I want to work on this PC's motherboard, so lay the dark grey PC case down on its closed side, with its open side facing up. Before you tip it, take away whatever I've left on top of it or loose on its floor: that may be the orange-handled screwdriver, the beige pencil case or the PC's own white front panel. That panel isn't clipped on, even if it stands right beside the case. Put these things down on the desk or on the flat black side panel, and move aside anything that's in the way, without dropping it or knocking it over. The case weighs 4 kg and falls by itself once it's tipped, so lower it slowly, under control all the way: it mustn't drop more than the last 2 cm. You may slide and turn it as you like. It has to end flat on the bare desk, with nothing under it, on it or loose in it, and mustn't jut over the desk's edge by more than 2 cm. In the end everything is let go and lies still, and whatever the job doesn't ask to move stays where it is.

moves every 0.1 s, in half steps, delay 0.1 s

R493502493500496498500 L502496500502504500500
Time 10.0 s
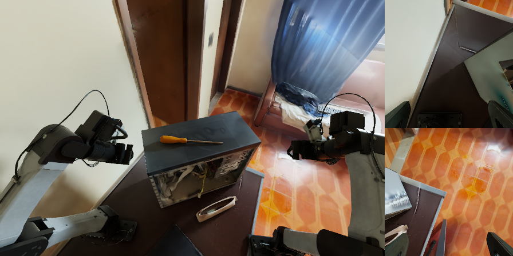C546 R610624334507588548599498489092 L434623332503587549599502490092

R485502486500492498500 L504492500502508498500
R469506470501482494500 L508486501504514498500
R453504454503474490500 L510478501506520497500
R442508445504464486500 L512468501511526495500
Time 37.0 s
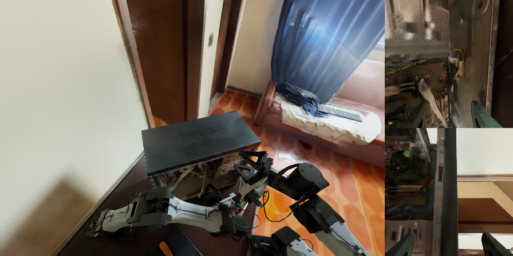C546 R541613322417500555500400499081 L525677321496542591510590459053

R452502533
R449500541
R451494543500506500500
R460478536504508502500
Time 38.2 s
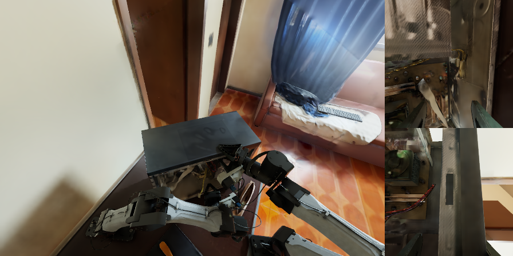C546 R526614333416500555500400500042 L525676321496542591511590459053

R498498500498502500460
R498502500498502498463
R498502500498502498463
R498502500498502500463
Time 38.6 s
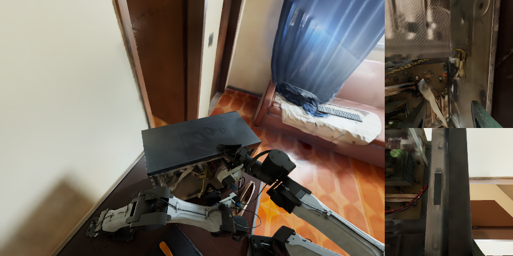C546 R526614333417500555500400499038 L525676321496542591511590458053

R498496504
R495496509496500500490
R492490521492500499490
R489480529490500499490
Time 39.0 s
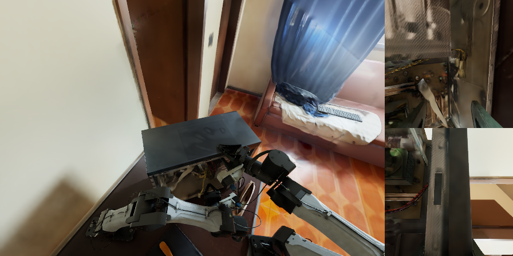C546 R526613334417501556499400500038 L525676321496542591511590458053

R485472543486498498490
R482470552482498498490
R479470560480498498490
R477478562478496498490
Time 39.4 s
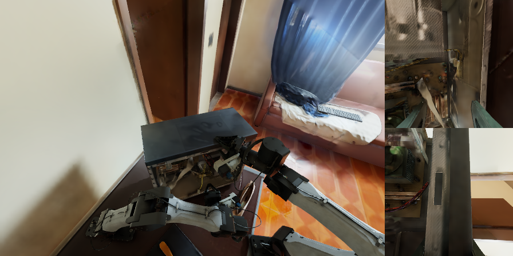C546 R523610343418510557495401509038 L525676321496542591511590458053

R475484566476496497490
R475486566476496497490
R475488566476496497490
R475492566476496497490
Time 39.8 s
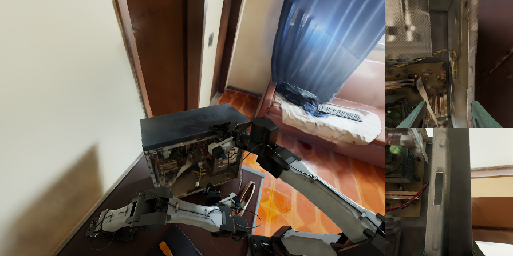C546 R519607354419520556490403521038 L525676321496542591511590458053

R474494568476496497490
R474496568476496497490
R477500560480496500490 L499504508
R480502550482496500490 L500506516
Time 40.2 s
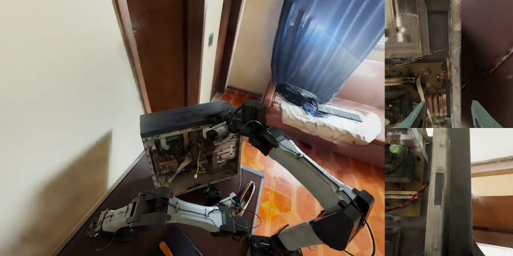C546 R515606366421530553486407533038 L526676321496542591512590458053

R486506535486496500490 L496510536
R489506525488496503490 L494512554
R492508513492496503490 L489514563501500508500
R495508508494496503490 L489514565501502512500
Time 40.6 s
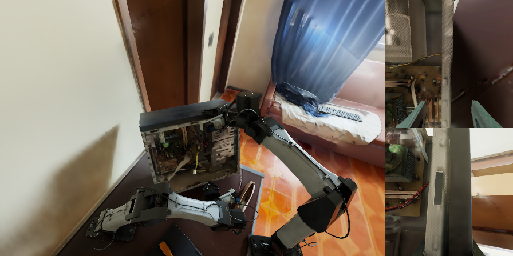C546 R514606371421534552485408537038 L526679328497543590517589458053

R496508504494496503490 L490516555500504514500
R496508504494496503490 L491514547500504514500
R496508504494496503490 L492512535500504514500
R496508502493496505490 L493512529499504512500
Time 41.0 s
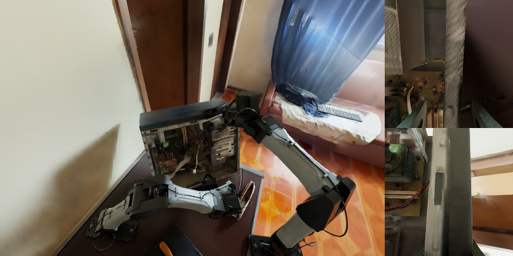C546 R514606371421534552485409538038 L525682337496542590516590459053

R496508502494496503490 L496508518499504510500
R496508502494496503490 L497504512499504508500
R496508500496496504490 L499502510499504506500
R498508498 L497502506
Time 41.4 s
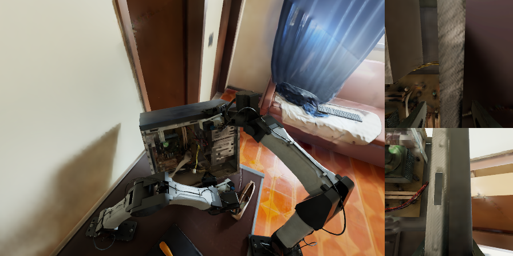C546 R513606371421534551486409538038 L525684340496542590513590458053

R498508498 L495500506
R498508498 L498500502500500504460
R498508498 L500498502500500502460
R498508498 L500498502500500502467
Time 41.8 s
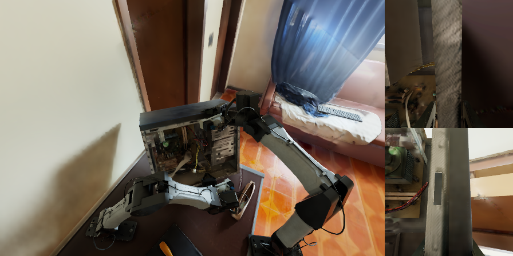C546 R513606371420533550486409538038 L524684340496542590512590458014

R500508498 L500498500500500502485
R500508498 L500496502502500504489
R500508498 L500494502504500504489
R500508498 L502494502504500502489
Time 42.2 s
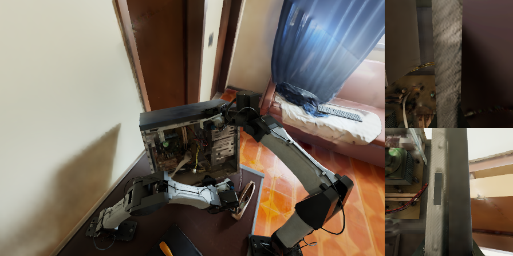C546 R513606371419533549487409538038 L524684340496544589513589456011

R500498498 L502486502
R500490498 L502478502
R500478500 L502468502
R500470500 L502460502
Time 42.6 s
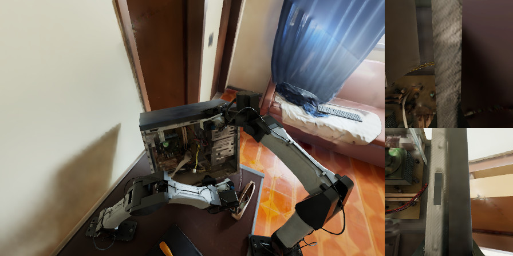C546 R513606372419533549487409539038 L524684340496546589513588455011

R500470498 L502462502506500501490
R501470494 L502464502508502501490
R503470492 L504464502510502501490
R503470490 L502466502510502503490
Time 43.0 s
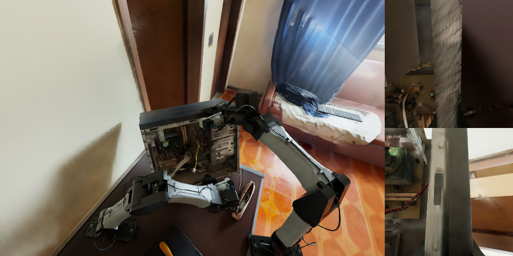C546 R513606373420534549486409540038 L524684340496547588514588454011

R503470490 L502466502510502503490
R503470490 L502466502510502503490
R503470490 L502466502510502501490
R503472490 L502468502510502501490
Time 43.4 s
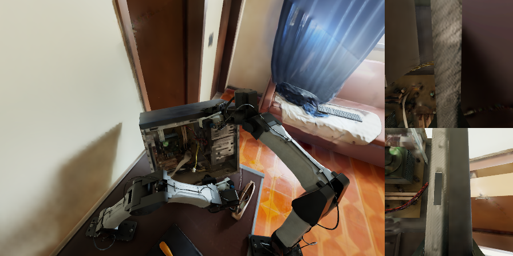C546 R513606373420535549485410540038 L524684340496547588514588454011

R501470488 L502468504510500503490
R501472488 L502468504510500503490
R503472488 L502470504510500501490
R503472488 L502470504510500501490
R503472488 L502470504508500501490
R503472488 L502472504508500501490
R503472490 L502472504508500501490
R503472490 L501472506510500501490
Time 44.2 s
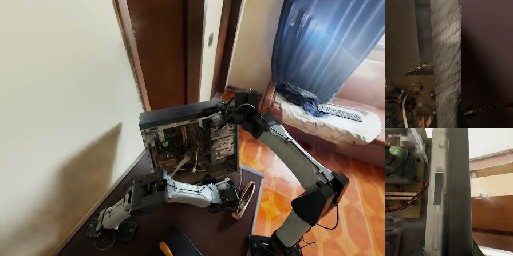C546 R513606373421535549485410540038 L524684340496547588514588454011

R503472490504500504490 L501472506510500501490
R503472490504500504490 L501472506510500501490
R503472490504500504490 L501474506510500501490
R503472490506500505490 L501474506510500501490
R503472488506500505490 L501474508510500501490
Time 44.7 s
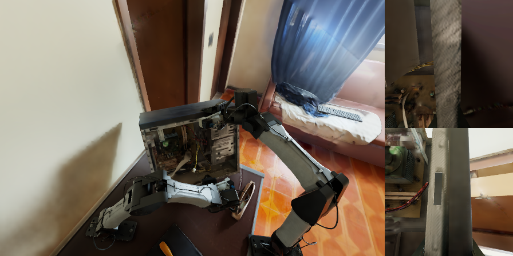C546 R513606373421536549485410541038 L524684340496548588514587453011

R503472488504500504490 L499474508510500501490
R503472488504500504490 L499474506510500501490
R503472490506500505490 L499474506510500501490
R503472490506500505490 L499474508510500501490
R503472488504500504490 L499476508510500501490
R503472490504500504490 L499476508510500501490
R503472490506500505490 L499476508510500501490
R501472488506498505490 L499476508510500501490
R501474488506498505490 L499478508512500501490
R501472488506498505490 L499478508512500501490
R501472488506498505490 L497478508512500503490
R501472488506498505490 L495478508512500503490
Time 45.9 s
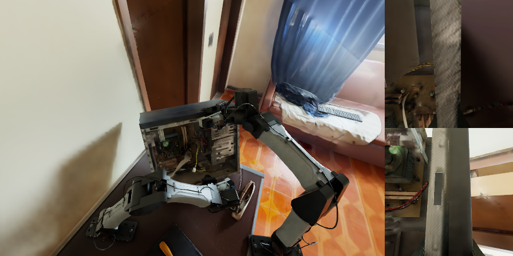C546 R513606373421536550485410541038 L524683340496548588513587453011

R500474486506498505490 L495480508512500503490
R500474486506496505490 L495480508512498503490
R500474486506496505490 L495480508512498503490
R498474486506496505490 L495480508512498503490
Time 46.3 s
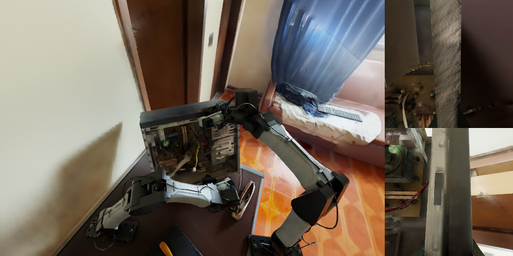C546 R514606373422536551485410541038 L524683340496549587513587452011

R498474486506496505490 L497480508512498503490
R498474486506496505490 L495480508512498503490
R500474486506496505490 L497480508512498501490
R498474484504496504490 L495480506512500501490
R498474484502496504490 L494480503512500503490
R494474481500498504490 L490478499510500503490
R490474479 L486480496510500503490
R485474476500498504490 L479480494510502503490
R479474471500498504490 L473480487510502503490
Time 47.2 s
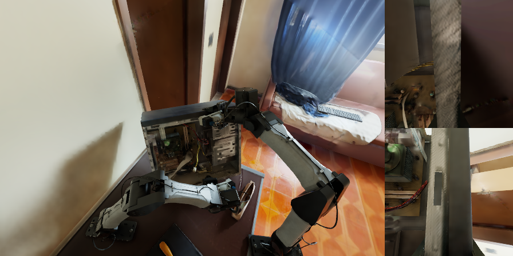C546 R515606374424538553486411544038 L525682337499551586512585449011

R474474467498500504490 L466478480508504503490
R470474464498500502490 L462478476508504501490
R468474462496500502490 L457476471508506501490
R468472462498502502490 L455476473508506503490
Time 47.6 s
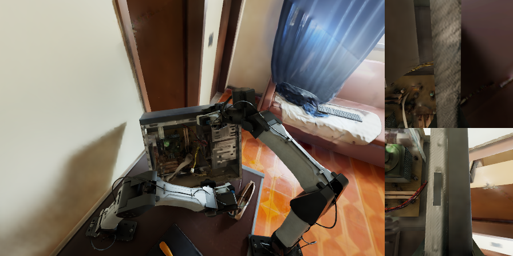C546 R514607373429543556489415551037 L523680330507558581510581442011

R464472460498502504490 L449478470508506503490
R461472455498502502490 L447478470510506501490
R459474453496502502490 L442478465508508501490
R457472453496502502490 L440478465508508501490
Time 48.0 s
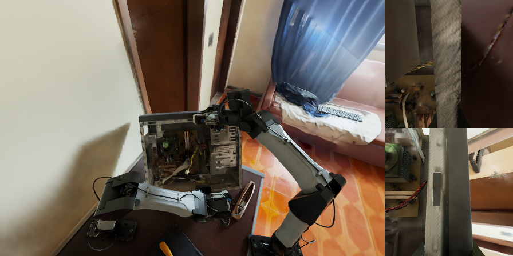C546 R513609372437550560495420560037 L518677320517566573504574433011

R455472451496500504490 L439480469510506501490
R451470448497498506490 L441484473510504501490
R451466448499496506490 L444486480512504501490
R451464448501496506490 L446486482514502500490
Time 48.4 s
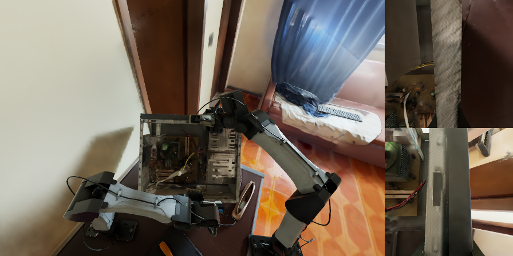C546 R514614369448559562504430571037 L510673308527574561494565424011

R450460446503492508490 L449486488514502500490
R450458446503492508490 L453490489512502499490
R450454444505490511490 L457490491512500499490
R452450446507488513490 L463492492512500499490
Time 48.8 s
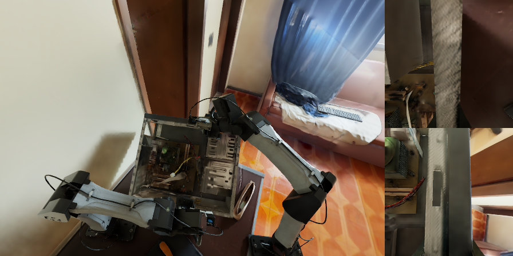C546 R515621366459568560515439578037 L502669298533581549484556419012

R454446446508488515490 L466492494512500497490
R457444449508488515490 L470492497512500497490
R463440450510490517490 L474492497512500497490
R469438450512490519490 L480490498510502497490
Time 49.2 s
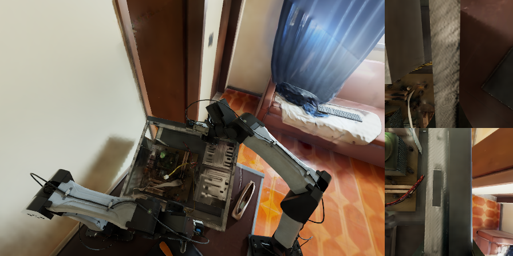C546 R515628361466576555524450583037 L493667290535586536473546416013

R475434453514492522490 L486490500510502497490
R483428452516492522490 L492490501510502497490
R489420454517492524490 L502490502511500495490
R495412459521492525490 L509490507511500495490
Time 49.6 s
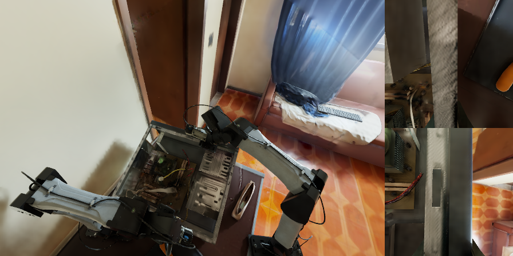C546 R516638357470582549533461586037 L485665283535591523463536414015

R497404470523490527490 L518492516513498495490
R498398482525486527490 L525490525513496495490
R503400506525484529490 L537494542509494495490
R507404529523484531490 L546496559506492497490
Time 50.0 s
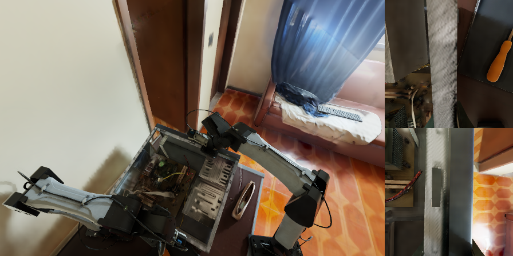C546 R519643355473586544540468586037 L482665282533593515456529415016

R508406539522482533490 L549500562504492496490
R501408546522478535490 L554502560502490498490
R489412543520474536490 L553506550498488500490
R485416545520472536490 L556508542494484501490
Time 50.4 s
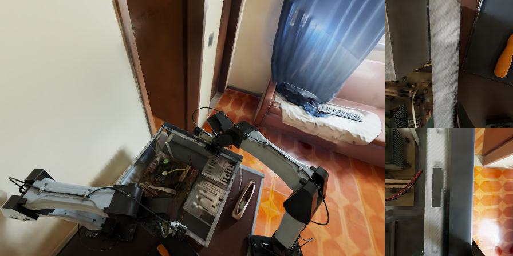C546 R524649360473588539546476585037 L482664288532594511453526416017

R485418545520472534490 L558508539490484503490
R487418545520472534490 L560508535487482505490
R487420547520474536490 L558508535485484504490
R486418549522476537490 L560506535485482504490
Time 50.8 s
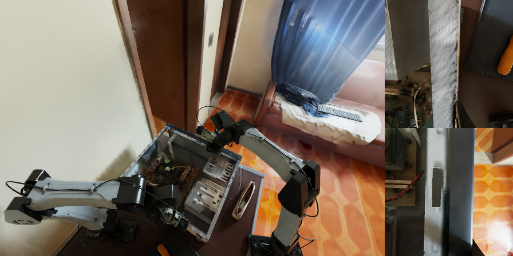C546 R526656364468590531547486587037 L484664292529596505452519414018

R488418551524476537490 L558506535483482504490
R488418553524478537490 L560506535483482504490
R488418553524478537490 L559506533481482504490
R488420553524478535490 L561506531481482504490
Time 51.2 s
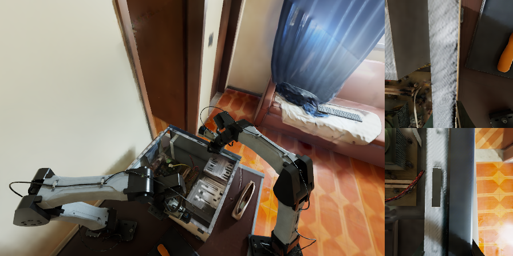C546 R528661367463590525548495587037 L485663295524597500451512414018

R488436555522478533490 L563512529479480504490
R486450555521478531490 L564518525477478504490
R484448549523478529490 L562524519480478502490
R484458549523478527490 L562528517480478502490
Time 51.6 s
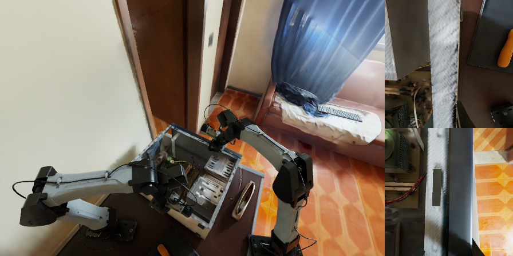C546 R529661369459588523550500587038 L485661298522597497450508414017

R486468549521478525490 L562530517477478504490
R487472547519478524490 L563530515477478504490
R487478547520478522490 L563534515478478502490
R487484547520478520490 L561538515477478504490
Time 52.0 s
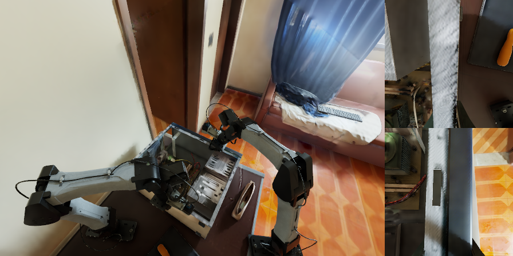C546 R529661370456587523549502587038 L486660299521598495450507414017

R487490547520480520490 L561538515477478504490
R487490545518480518490 L561538513478478502490
R487496543518480518490 L561540511478478502490
R487502543518480516490 L561538511476478501490
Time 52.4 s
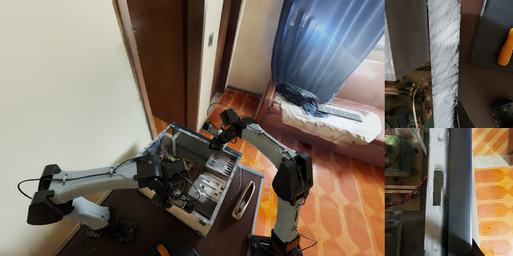C546 R529661371454586522549503587038 L486660300520598495450506414016

R487504541516480516490 L561538509476478501490
R488504539516480516490 L561538509476478501490
R488504539516480516490 L559538509478476502490
R488504539517480514490 L559540509478476502490
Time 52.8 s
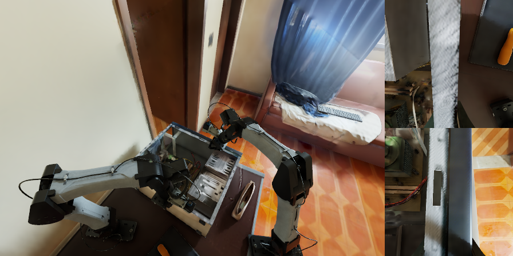C546 R529661372453586522549504587038 L486660300520598494449505414016

R488504539517480514490 L560540507478476502490
R488504539519480514490 L560540507478476502490
R488504537517480514490 L556540506478478500490
R488504531515482512490 L554536504480478500490
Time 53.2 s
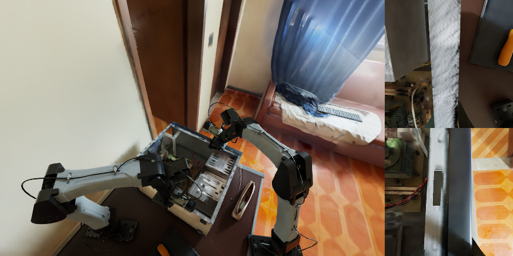C546 R529661373451584523548504588038 L487661301518598494450504413015

R489502529515482510490 L552532502480480500490
R489504527515482510490 L552532502478480500490
R489502527515482510490 L552532502480480498490
R489504527515482510490 L552532502480480498490
R489504527515484510490 L550532500480480500490
R487502525513484510490 L548530499480480500490
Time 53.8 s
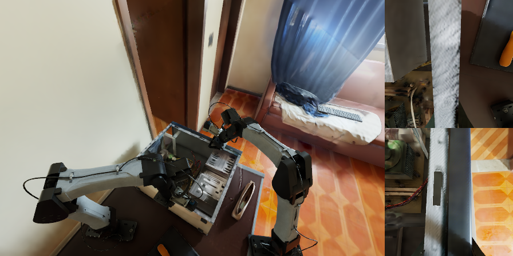C546 R529661374450584523547503588038 L488662301518598493451503413014

R488504521511484507490 L544526499480480498490
R488502519511486507490 L543524497480482498490
R488502517511488505490 L537520496482482498490
R489502513509488505490 L535516496484484498490
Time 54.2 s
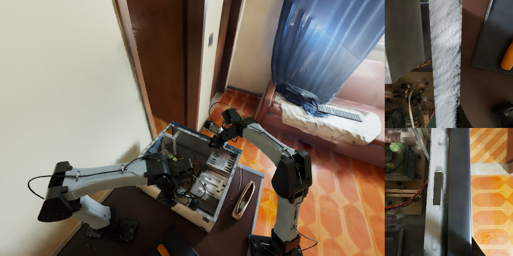C546 R529661375449582524546503589039 L489663301518598492452502412013

R489502511508490505490 L533516496484484498490
R489502509508490505490 L529512495486484496490
R487502509506492503490 L525508495486486496490
R487502507506492503490 L523508495488488497490
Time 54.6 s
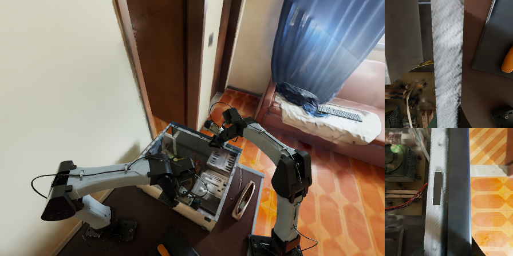C546 R529661376448582524544502590039 L490664302518598491453500412012

R487502507506492503490 L523508495488488497490
R487502507506492503490 L523508495488488497490
R487502505506492503490 L523508495488488497490
R487502507506492503490 L523508495488488497490
R487502507506492503490 L523508495488488497490
R487502507506492503490 L523508495488488497490
R487502507506492503490 L523508495488488497490
R487502507506492503490 L523508495488488497490
R487502507506492503540 L523508495488488497540
R487502507506492503540 L523508495488488497540
R491502505506494501533 L511516489484484502534
R506490503509498495500 L483542476476482517508
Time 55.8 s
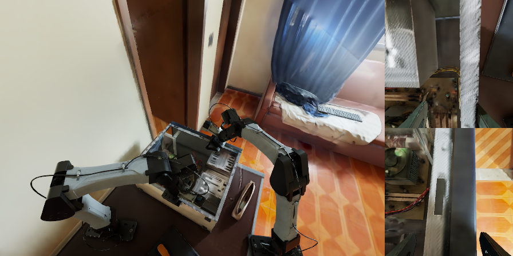C546 R526663377443579521541505591078 L497659304528596496451511413056

R512492503507502493500 L477548473474482519500
R512492503507504493500 L475548471473482521500
R512492503505504494500 L477548473476484519500
R510492503505504494500 L477546473478486520500
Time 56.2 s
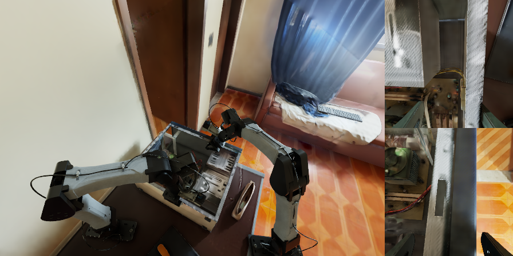C546 R527663377444580523541502591079 L497660305528596495455509411059

R517476496 L472524477482492518500
R523462491 L470498481484496514500
R541430478 L471450491491498507500
R557400474 L478410500
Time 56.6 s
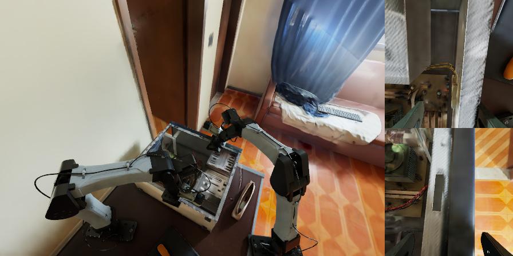C546 R529662375447582521541503591079 L492661303518598490459498409059

R556392484508500503500 L490404501499502494500
R543398495513500506500 L492420501499504494500
R516426498513496508500 L492454495498506496500
R502450496509496507500 L499476494498508496500
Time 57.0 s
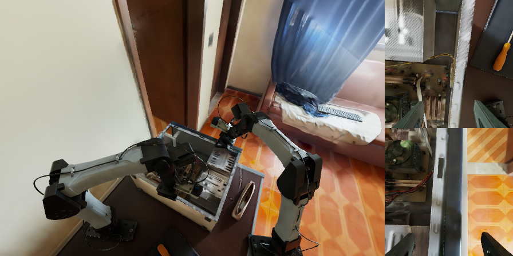C546 R538652373448583523542502591079 L490648305521597490462499408059

R496462498507496507500 L499490490496508498500
R496464498505498507500 L497492490496508500500
R496464498505498507500 L497492490496506500500
R496464498505500507500 L499492490498506500500
